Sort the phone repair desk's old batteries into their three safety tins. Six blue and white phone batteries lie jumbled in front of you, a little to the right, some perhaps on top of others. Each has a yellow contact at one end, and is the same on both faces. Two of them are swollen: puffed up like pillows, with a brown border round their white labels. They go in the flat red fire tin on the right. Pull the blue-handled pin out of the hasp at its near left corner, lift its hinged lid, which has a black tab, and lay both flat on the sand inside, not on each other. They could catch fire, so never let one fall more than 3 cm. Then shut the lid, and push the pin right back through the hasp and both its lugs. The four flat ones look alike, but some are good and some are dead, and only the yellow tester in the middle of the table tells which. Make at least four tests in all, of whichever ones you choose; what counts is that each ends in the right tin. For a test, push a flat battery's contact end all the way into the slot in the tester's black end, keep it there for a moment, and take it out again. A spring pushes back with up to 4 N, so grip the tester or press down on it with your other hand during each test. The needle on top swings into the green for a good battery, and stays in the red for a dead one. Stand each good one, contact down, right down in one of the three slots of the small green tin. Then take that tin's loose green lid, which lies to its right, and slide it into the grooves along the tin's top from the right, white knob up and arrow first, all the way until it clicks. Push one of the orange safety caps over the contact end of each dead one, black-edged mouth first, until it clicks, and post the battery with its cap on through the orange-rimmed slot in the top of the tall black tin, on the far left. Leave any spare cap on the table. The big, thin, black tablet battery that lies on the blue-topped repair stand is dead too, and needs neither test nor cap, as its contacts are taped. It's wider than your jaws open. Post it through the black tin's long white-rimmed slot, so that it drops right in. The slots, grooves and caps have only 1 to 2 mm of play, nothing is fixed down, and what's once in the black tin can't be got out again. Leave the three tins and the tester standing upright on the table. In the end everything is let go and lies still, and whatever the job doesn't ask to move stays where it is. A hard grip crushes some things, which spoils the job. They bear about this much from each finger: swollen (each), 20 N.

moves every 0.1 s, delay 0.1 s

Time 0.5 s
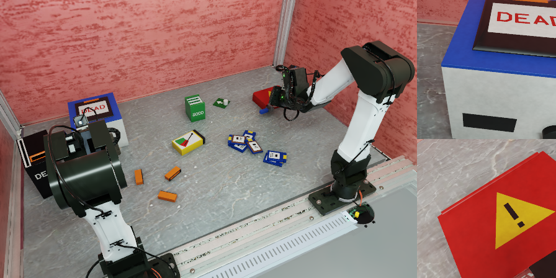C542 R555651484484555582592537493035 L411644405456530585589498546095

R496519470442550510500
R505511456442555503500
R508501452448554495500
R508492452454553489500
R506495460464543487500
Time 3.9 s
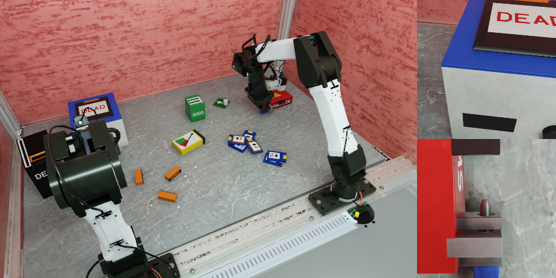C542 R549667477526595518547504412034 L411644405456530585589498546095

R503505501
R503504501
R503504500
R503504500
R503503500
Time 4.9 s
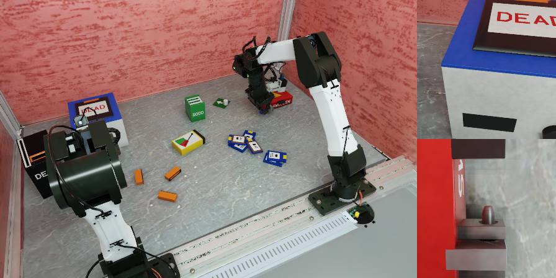C542 R550668477526595518547504412034 L411644405456530585589498546095

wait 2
R499500500500500500491
R499501500500500500491
R499503500500500500482
R499502500500500500483
R499502500500500500486
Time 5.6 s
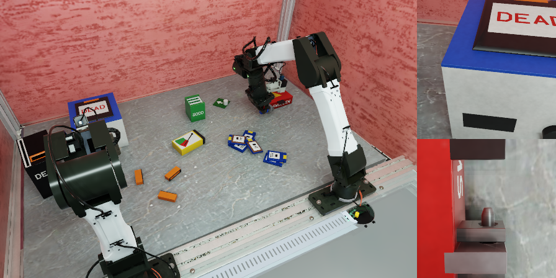C542 R550669477526595518547504412013 L411644405456530585589498546095

R500501499500500500490
R500501499500500500494
R499501499500500500495
R497501498499500501495
R494502496
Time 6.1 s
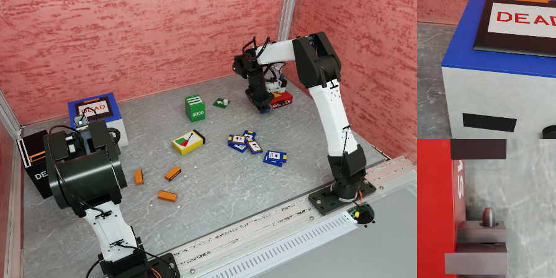C542 R550669477526595518547504412012 L411644405456530585589498546095

R489502494498500503490
R486502492498500504490
R483502491498500503490
R478503489498500503490
R476502487498500503490
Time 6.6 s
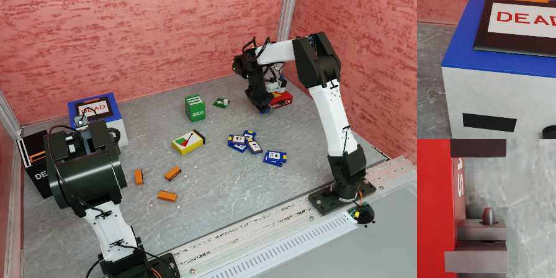C542 R548669477526595518548504412012 L411644405456530585589498546095

R476503488497501503490
R480503490497501503490
R483503491498502503490
R483503491498501503490
R482503490498501503490
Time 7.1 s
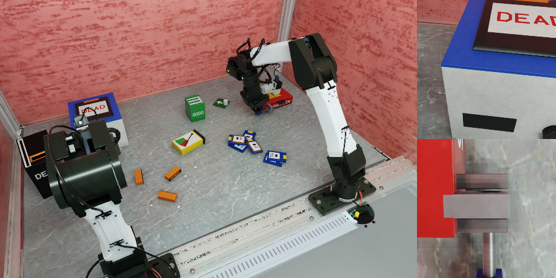C542 R544669475526595518547504412012 L411644405456530585589498546095

R482504491498501503490
R484503491498501503490
R488501495
R492497498
R493497500
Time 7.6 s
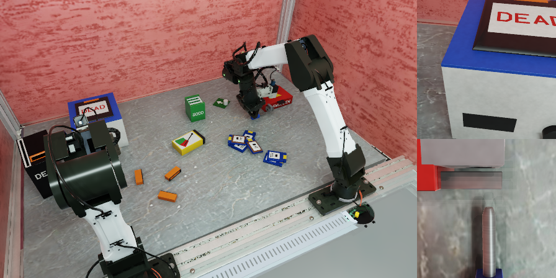C542 R541671472524596515548502412012 L411644405456530585589498546095

R494498500
R500500500500500500490
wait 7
R496498501
R492496503501500501490
R484492505502499501490
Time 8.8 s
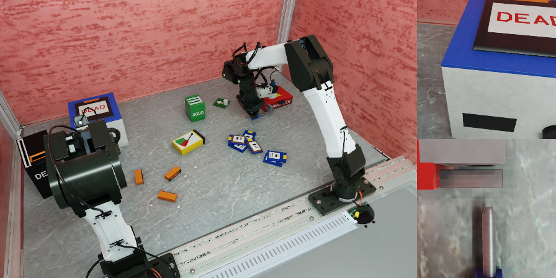C542 R540672472525596515548502412012 L411644405456530585589498546095

R477488507503499502490
R479486502501497502490
R487486496499495501490
R493489495496487502490
R493490498495479505490
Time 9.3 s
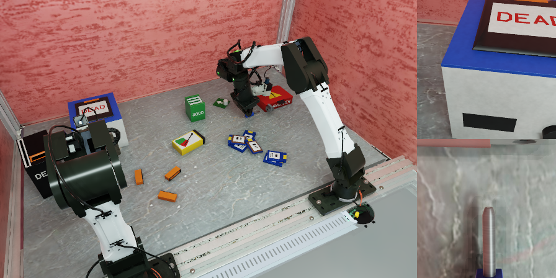C542 R535670473523596516551502414012 L411644405456530585589498546095

R487490501495470508490
R484488504495465510490
R484487506498471510490
R486490506500480509490
R488494506502488508490
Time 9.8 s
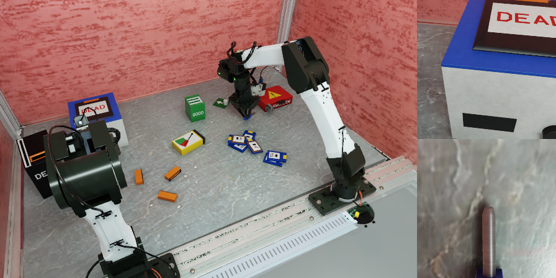C542 R533671471515598512576496435012 L411644405456530585589498546095

R488497506503493507490
R488498506503496507490
R488499507503497507490
R488499507503498507490
R488499507503498507490
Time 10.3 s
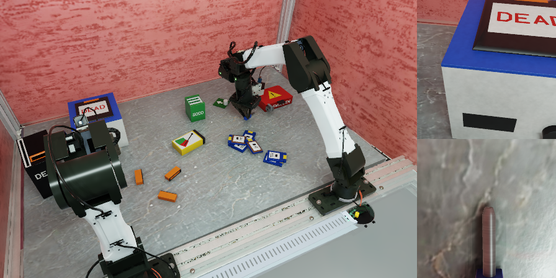C542 R533671471514598512579496438012 L411644405456530585589498546095

R488499507504498507490
R488499507504498507490
R488499507503498507490
R488499507503498507490
R488499507503498507490
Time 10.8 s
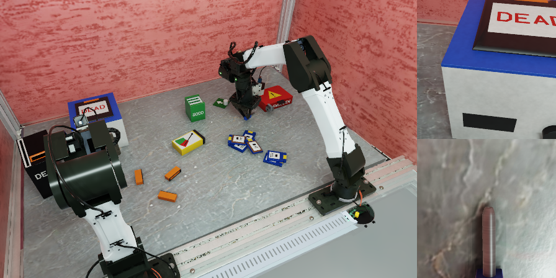C542 R533671471514598513579497439012 L411644405456530585589498546095

R488499507503498507490
R488499507503498507518
R488499507503499507518
R488498507503499506515
R493495506503499504500
R496490504
R497486504502500501500
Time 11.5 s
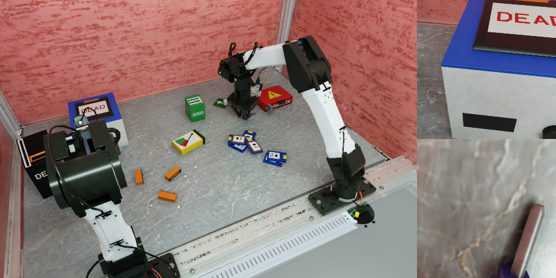C542 R529673472507599515580503440029 L411644405456530585589498546095

R498477505503500501500
R496468507504500502500
R497461506504500502500
R499457503
R504460507505491504500
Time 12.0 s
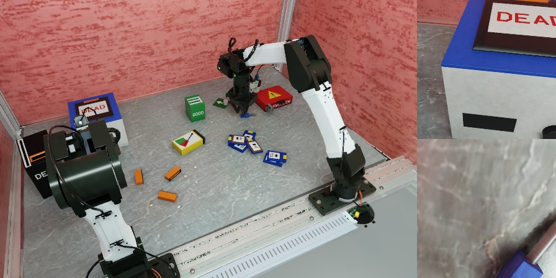C542 R527667475505598517580507440029 L411644405456530585589498546095

R508463512507482507500
R503461529517469512500
R494459546525460516500
R514457550537453514500
R537455549545448511500
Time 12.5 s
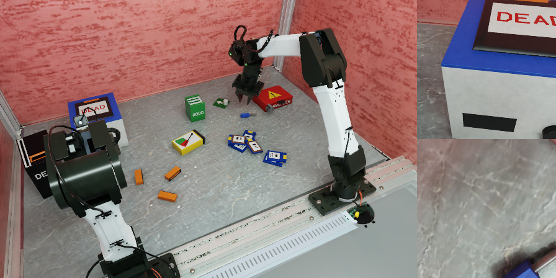C542 R530658483484594530592525471029 L411644405456530585589498546095

R562456532552449501500
R567450529560450496500
R560460509557456489500
R555471494552462485500
R541482487540473486500
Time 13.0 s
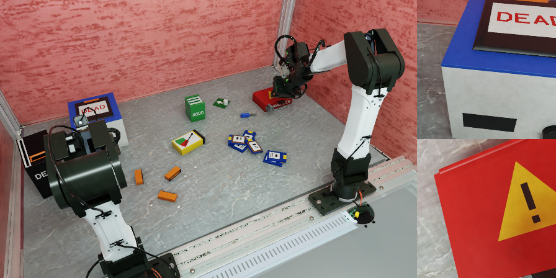C542 R563655481465574558593520531029 L411644405456530585589498546095

R532489486530481488500
R515484499522488493500
R503480507516492497500
R496477512512495499500
R496480510510497501500
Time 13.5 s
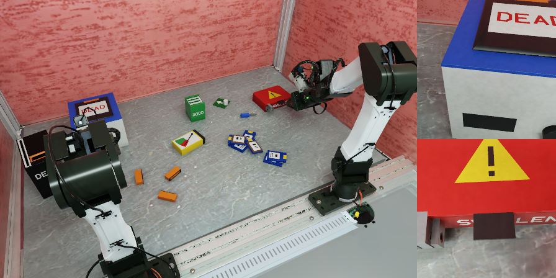C542 R571657475463566566588503547029 L411644405456530585589498546095

R497482508508498501500
R497483508507498501500
R498486506505499501500
R499491504503500501500
R500494503
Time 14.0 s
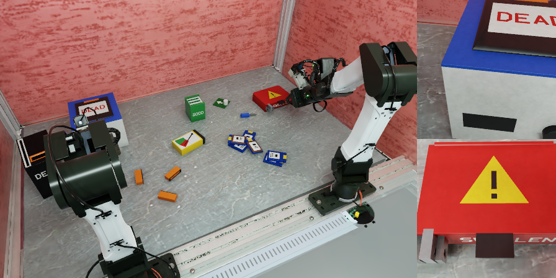C542 R570653477461562569587501549029 L411644405456530585589498546095

R500496502
R500497502
R500498502
R500498502
R500498502
hold
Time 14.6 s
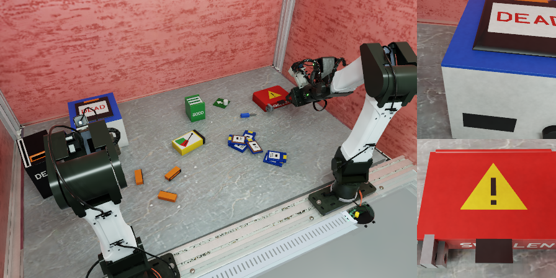C542 R570652477461561569587501549029 L411644405456530585589498546095

hold
R500502499
R501502499
R501502499
R500502499
R500502499
R501502499
R501502499
R500502499
R500502499
R497486515515499503491
R495470530529499507491
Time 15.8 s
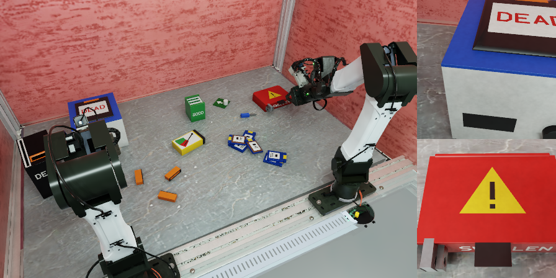C542 R570651478461559571588500548026 L411644405456530585589498546095

R495497525528499508486
R496530514519499509491
R496556501506500507495
R496558498500500505500
R492526508503499503500
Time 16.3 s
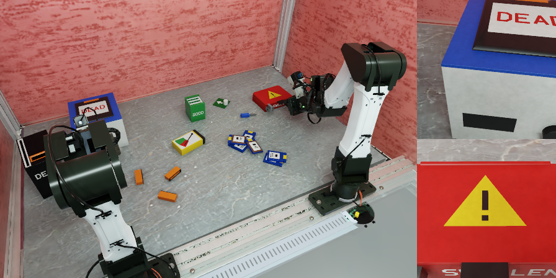C542 R569668482458547577588501547012 L411644405456530585589498546095

R490503516506499502500
R490490517508499502500
R490489516507498501500
R493499507503499501500
R495501504
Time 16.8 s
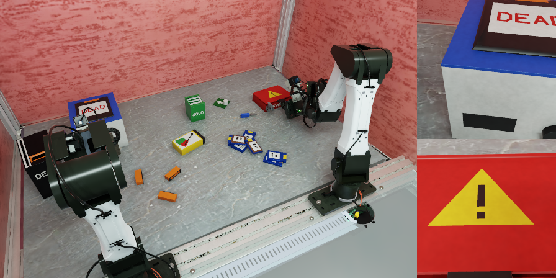C542 R568666487457543579588501548012 L411644405456530585589498546095

R495501503
R495501502
R495501502
R496500502
R499499501
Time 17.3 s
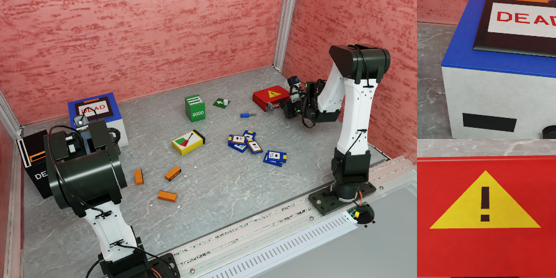C542 R566667487456542579588501548012 L411644405456530585589498546095

hold
hold
hold
hold
hold
